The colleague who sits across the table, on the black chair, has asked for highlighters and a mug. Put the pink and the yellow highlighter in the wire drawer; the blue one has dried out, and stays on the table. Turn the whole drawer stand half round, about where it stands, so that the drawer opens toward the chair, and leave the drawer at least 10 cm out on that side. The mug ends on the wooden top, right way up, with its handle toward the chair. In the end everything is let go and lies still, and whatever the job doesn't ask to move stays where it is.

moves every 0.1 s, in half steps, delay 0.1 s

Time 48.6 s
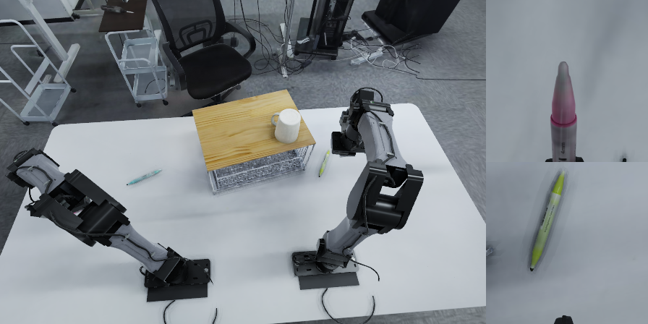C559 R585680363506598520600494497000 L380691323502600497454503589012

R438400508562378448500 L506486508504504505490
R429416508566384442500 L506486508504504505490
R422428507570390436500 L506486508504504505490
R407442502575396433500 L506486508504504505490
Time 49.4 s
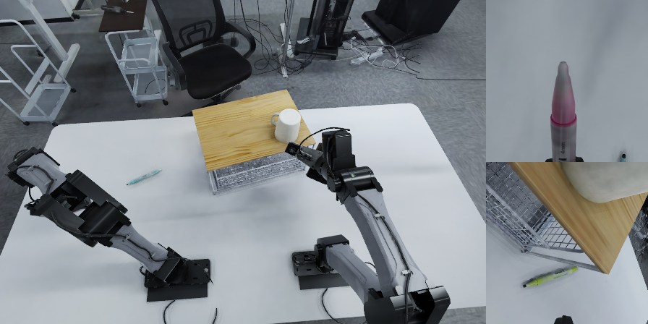C559 R557667352496568573534432566000 L380689323501600498455502589012

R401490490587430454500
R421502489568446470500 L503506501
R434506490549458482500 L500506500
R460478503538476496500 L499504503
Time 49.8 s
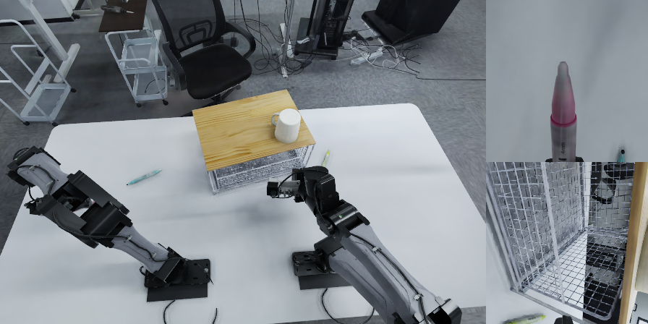C559 R543676346478550583492414550000 L381688323500600499455501589012

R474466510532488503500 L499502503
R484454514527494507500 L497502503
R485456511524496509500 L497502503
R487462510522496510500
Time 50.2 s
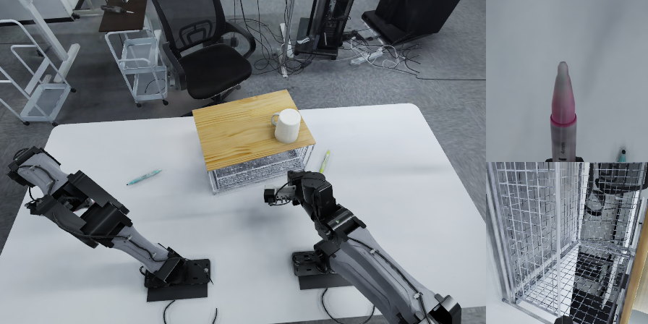C559 R540678345474547584485412545000 L381689323500600498455502589012

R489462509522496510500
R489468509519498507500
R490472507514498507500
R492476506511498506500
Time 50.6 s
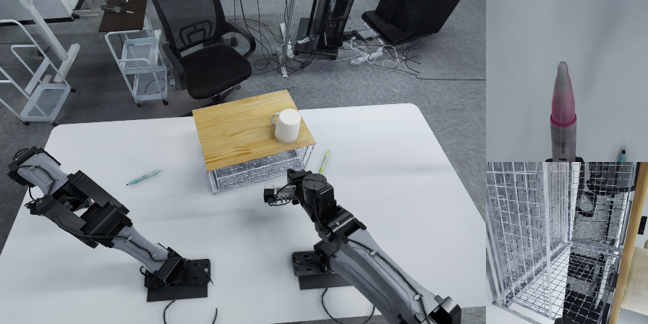C559 R539675346472541587486409539000 L381689323500600498455501589012

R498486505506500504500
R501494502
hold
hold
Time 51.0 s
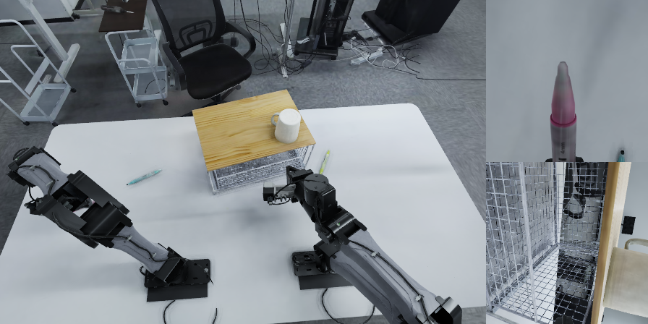C559 R538672347471537588488407535000 L381689323500600499455501589012

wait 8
R513514494473516512540
R527526488448530526540
R541500493428552541525
R548470498421568553500
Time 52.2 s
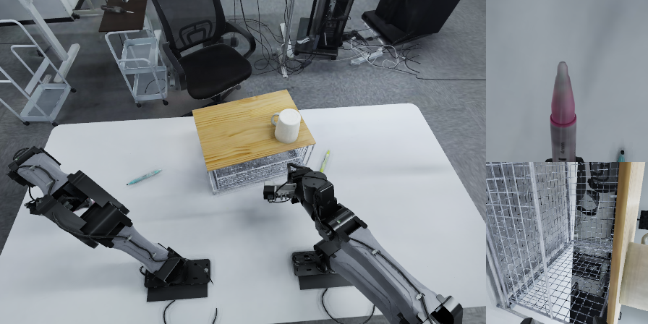C559 R540674346475546585496412547039 L381689323500600499455501589012

R550448504420582560500
R552448503419590563500
R556466503420598562500
R559478504422602561500
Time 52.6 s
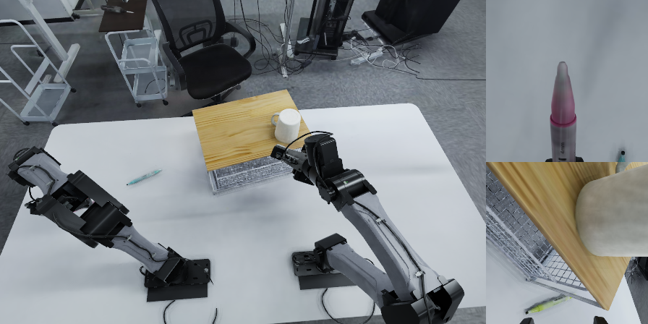C559 R548661353491568572542436565040 L381689323500600499455501589012

R565502504423608559500
R567506503427614557500
R565508508432618554500
R563508513438622552500
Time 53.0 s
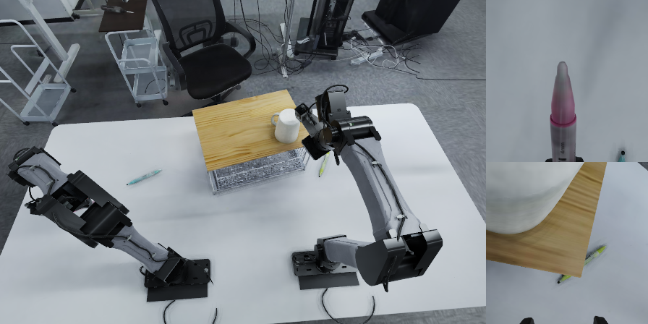C559 R558658360502586552582469549040 L381689323500600499455501589012

R556518521447622548500
R550528524452620545500
R545568526458604539500
R544602531461590531500
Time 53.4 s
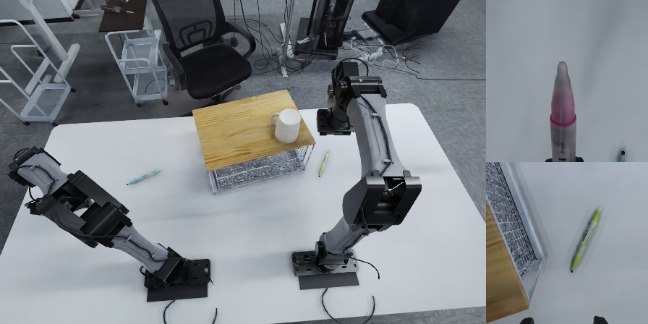C559 R571660372505596528599498489040 L381689323500600499455501589012

R545632526463560521500
R546642530468538512500
R538624516473520508500
R529604500478512505500
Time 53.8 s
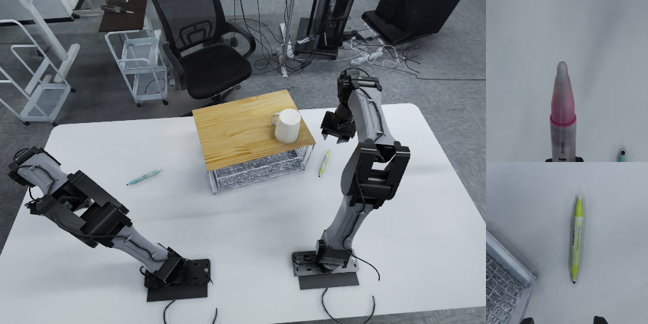C559 R580679377503599510591501460040 L381689323500600499455501589012

R515562493485508505500
R507534490489504505500
R501520493491504504500
R500518489491502504500
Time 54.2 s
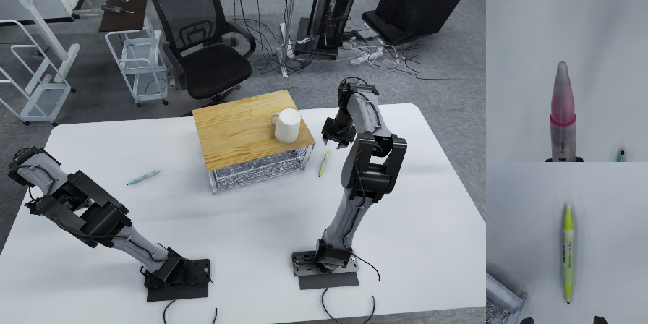C559 R583687378503600506590500457040 L381689323500600499455501589012

R498518486489502505500
R498518486489502505500
R497518484489502505500
R498514486489502505500
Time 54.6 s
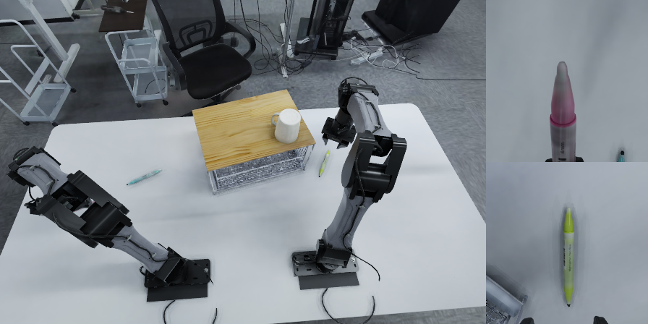C559 R583688378502600506590501456040 L381689323500600499455501589012

R496506486493502503500
R496502486495502502500
R498498490
R499498492
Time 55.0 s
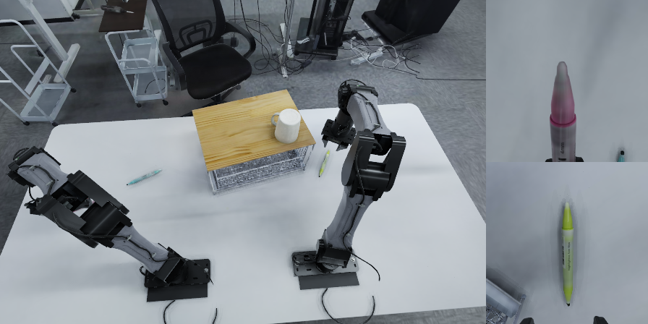C559 R583690377501600503590501456040 L381689323500600499455501589012

R500496496
R501496497
hold
hold
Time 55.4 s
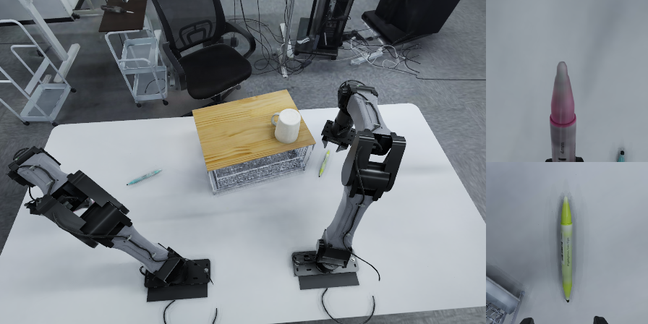C559 R583690376500600502590500455040 L381689323500600499455501589012

hold
R501518513505498498500
R502538523512498497500
R499566522512498497500
R500582524514498496500
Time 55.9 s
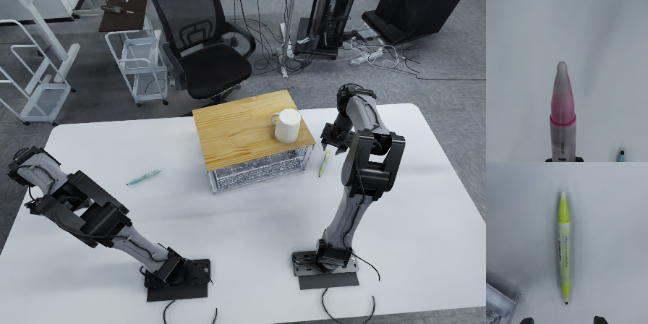C559 R582692375500600500589500455040 L381689323500600499455501589012

R499582522512498497500
R499580522512498497500
R501570526510498498500
R500564524508498499500
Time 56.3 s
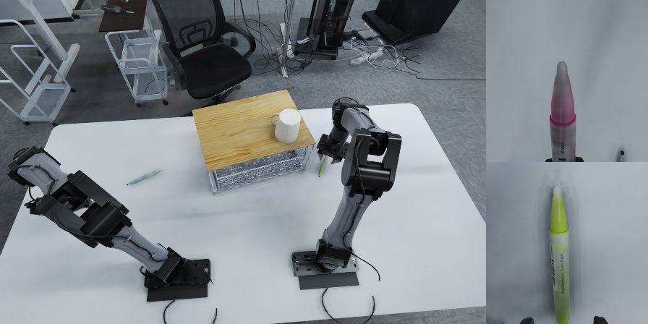C559 R582706373500600499589500455040 L381689323500600499455501589012

R500550524508498499500
R499542522510498498500
R499530522508498499500
R501526522508498499500
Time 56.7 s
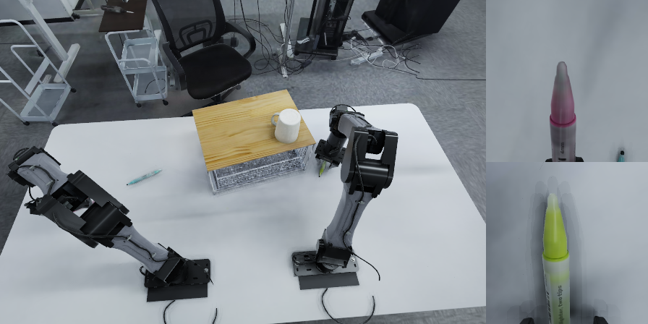C559 R582713372500600499589500455040 L381689323500600499455501589012

R500518520505498498500
R499514518505498498500
R498512516504498498461
R498510516504498498461
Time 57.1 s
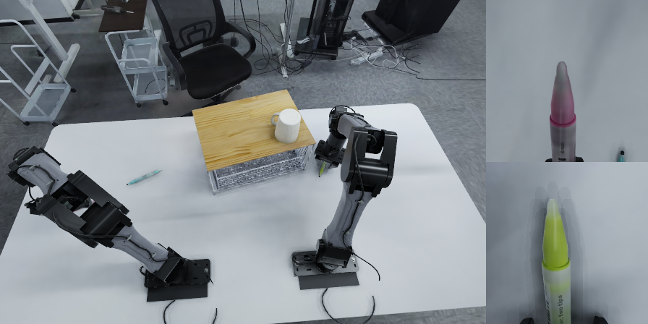C559 R582714373500600500589500455029 L381689323500600499455501589012

R497502512504498500483
R496492511502498499489
R495476502498498501489
R494460492496498500489
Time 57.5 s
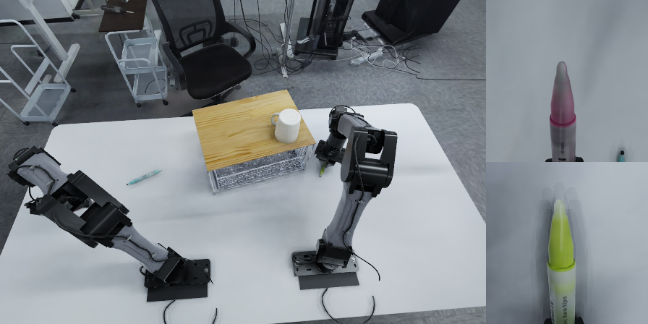C559 R582714373500600499589499455012 L381689323500600499455501589012

R495424494496494500490
R496392495499488498490
R496356506510472493490
R493334508519458489490
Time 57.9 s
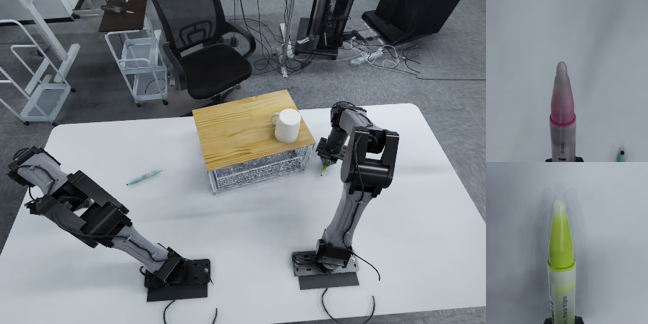C559 R582706371500600495590498456012 L381689323500600499455501589012

R479332498530430484490
R466340489537408479490
R453338477545388469490
R447336474551378462490
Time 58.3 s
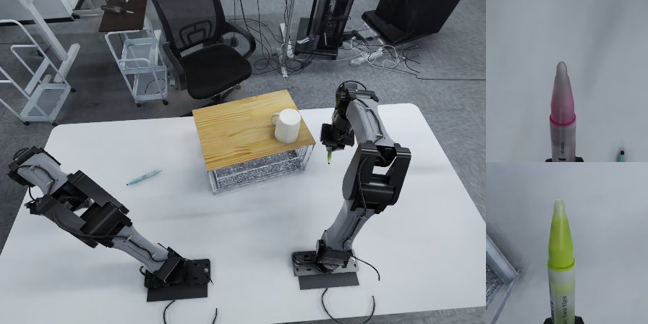C559 R578682372502599513599500484012 L381689323500600499455501589012

R441338472556374453490
R442340478560374447490
R443344490567382439490
R445344505578390434490
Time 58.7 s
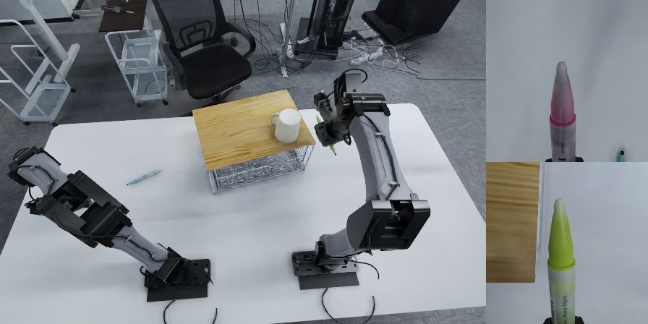C559 R567656365501591542589480540012 L381689323500600499455501589012

R441384509589400429490
R435418512597406428490
R428484495599414427490
R424518492602422430490
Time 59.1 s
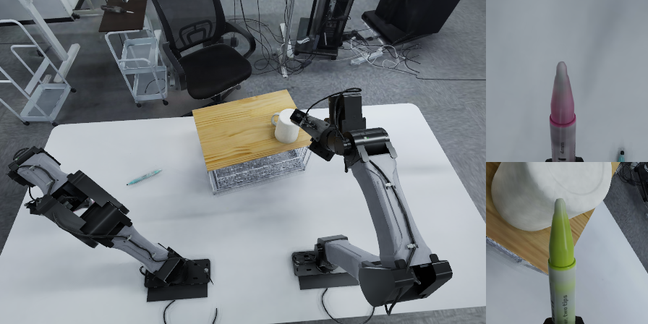C559 R556649358494573568548443566012 L381689323500600499455501589012

R423546484597432439490
R424546482595438449490
R436530489577452466490
R446518491559464480490
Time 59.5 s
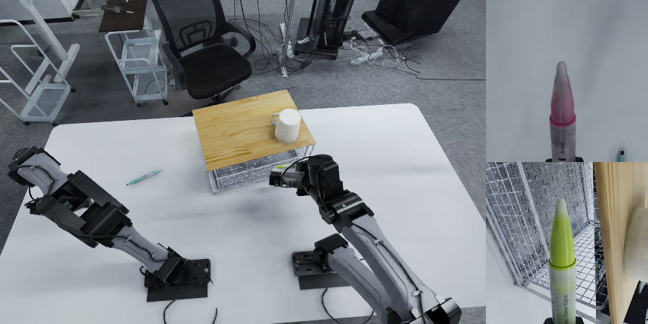C559 R544674346479556580499418557012 L381689323500600499455501589012

R465470509546482495490
R480446520538492503490
R490428526534500507490
R494432525532502508490
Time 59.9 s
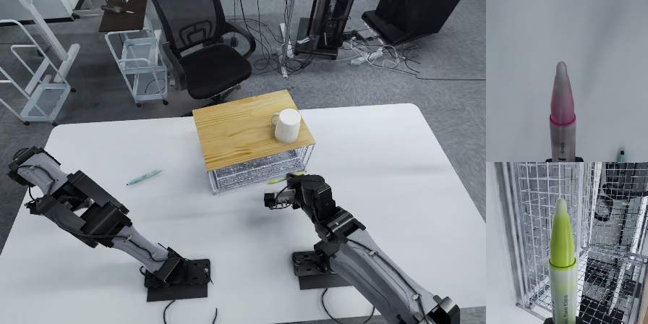C559 R539681343472550582485413548012 L381689323500600499455501589012

R492438521527502507490
R494440520527504507490
R495446518524502509490
R496454515519502509490
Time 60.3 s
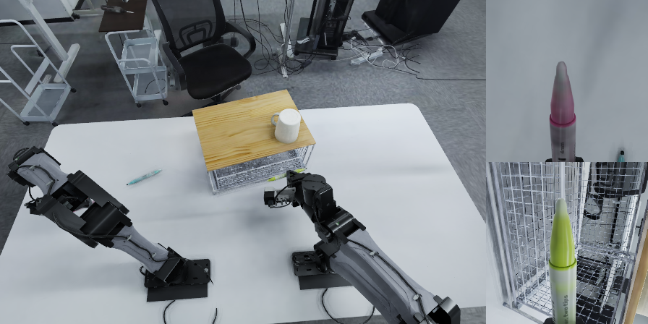C559 R539679345472546584485411543012 L381689323500600499455501589012

R497466512514502507490
R497478508509500505490
R498486505
R499494503
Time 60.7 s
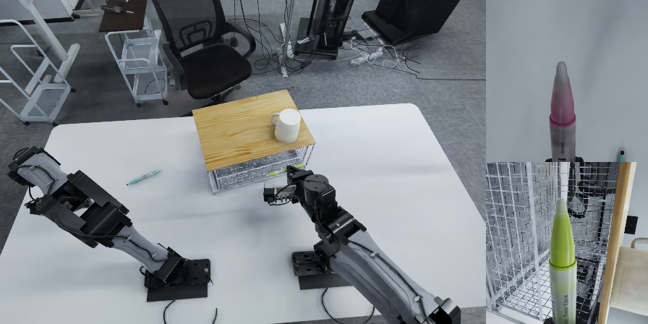C559 R539673346471538588488407536012 L381689323500600499455501589012

hold
hold
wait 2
R487494515506496504490 L502500499
R476486530514494507490
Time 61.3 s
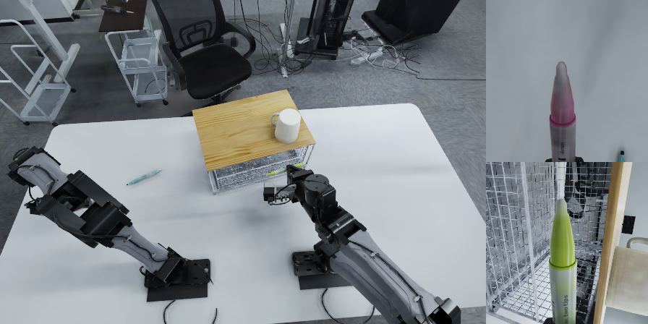C559 R539673347471536588489407535012 L381689323500600499455501589012

R473492552515494509490 L502500499500506500490
R471502561514494507490 L504502500500510500490
R473512567510496507490 L514498502501528502490
R470512566509494505490 L521496504502544505490
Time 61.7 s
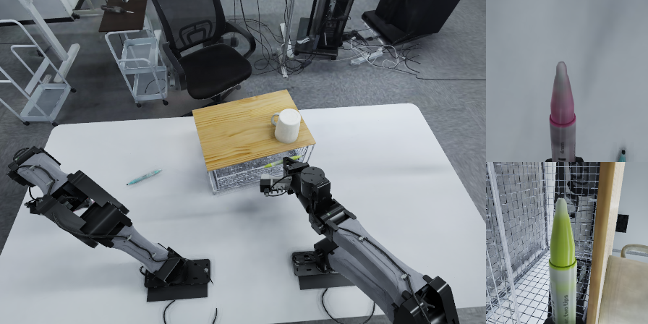C559 R536673355471533590490406532012 L381689324500600499458501591012

R472512561507496506490 L549488502503570507490
R474512555506496504490 L572478499504590509490
R478508545504496505490 L593464498507608510490
R482510539502498504490 L601458496508618512490
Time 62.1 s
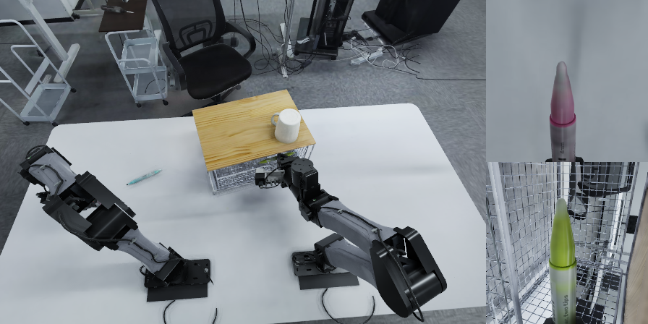C559 R533682363472538588488407536012 L387690324500600498483502599012

R488526523494498501490 L607464494507624510490
R493546508486498498490 L610470490506624508490
R498550495479498496490 L610474490506624508490
R502558486471498493490 L612474487504624509490
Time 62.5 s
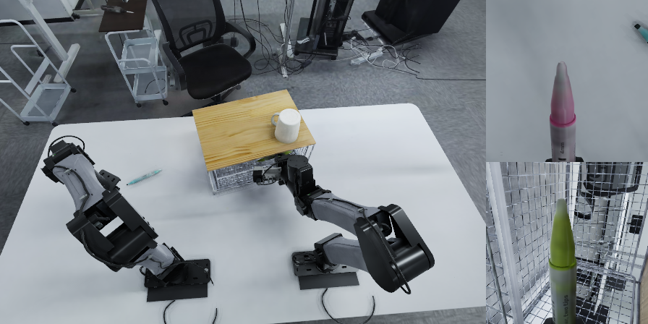C559 R532686368473540587487408538012 L405682325493600506549499587012

R509574461456498489490 L612474485502624510490
R517590440441498485490 L611476483502622510490
R524592412430498481490 L608476482501620513490
R531590392420496479490 L606476483501620513490
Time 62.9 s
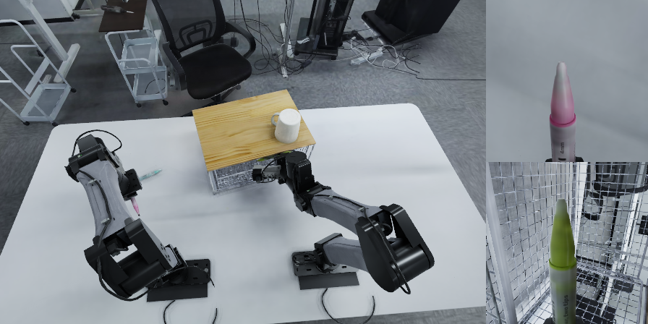C559 R532687367474547584485412545012 L421677325491599514591502542012

R536586379415496477490 L602472487503618516490
R537580372412498476490 L596470490506616519490
R539572366412498476490 L596470490507616521490
R541564361415500477490 L593468491508616523490
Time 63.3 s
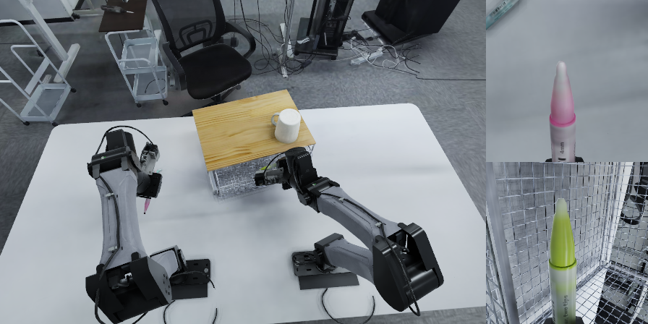C559 R535689358477567570480426564012 L437671327493597524598512481012

R543556356420500479490 L592470494511614524490
R543550351425500479490 L590468499513612525490
R543544356432500480490 L587466503515606524490
R541540361436498480490 L585466504516598521490
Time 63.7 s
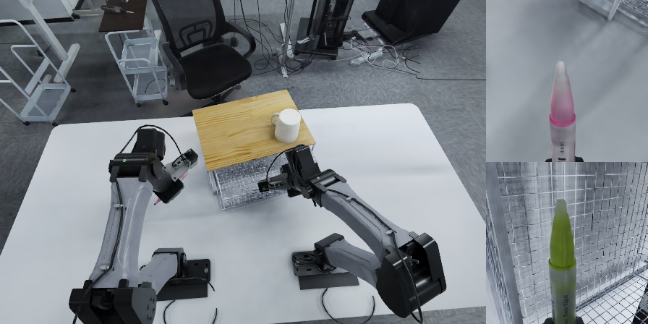C559 R539690347483584552476445580012 L454668327501595531567522429012

R534538386447498484490 L565476497514574516490
R528536406456498485490 L547484492509552509490
R523534424464498488490 L521490493505526506490
R519530435469498490490 L505492496504512505490
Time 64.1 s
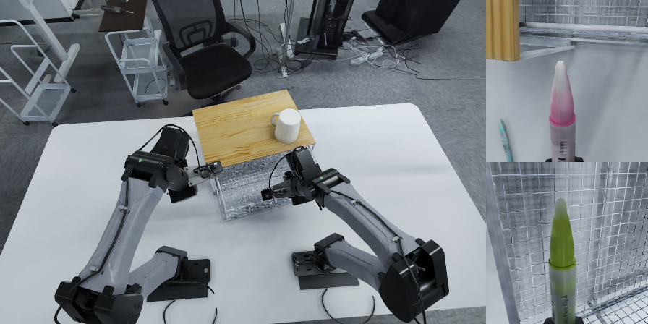C559 R542692338487590541473457586012 L466665327509594533533529410012

R516526442473498493490 L497492497505504502490
R513524446474498492490 L495494498
R512522449475498494490 L494494496
R513522450477498493490 L494494496
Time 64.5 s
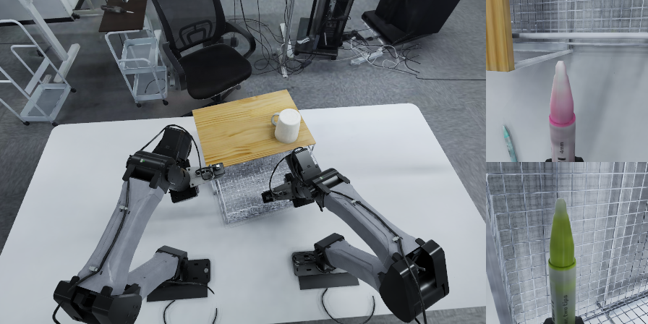C559 R542692336488592538473460588012 L466665327509594533529529409012

R512518459480500494490 L494494496
R511514466485500496490 L494494496
R509512476488500497490 L497498497
R506508484492500497490
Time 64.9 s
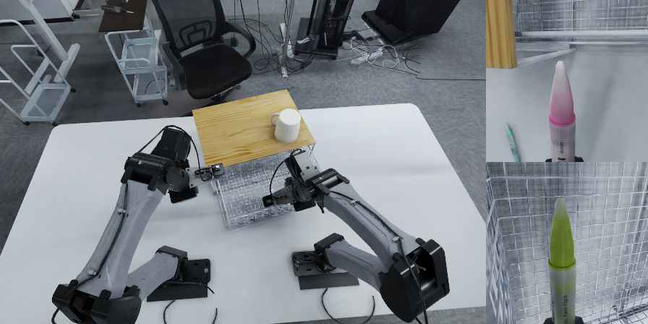C559 R543694332489594531472467590012 L466664327509593535529531409012

R504504494
hold
hold
R500500504
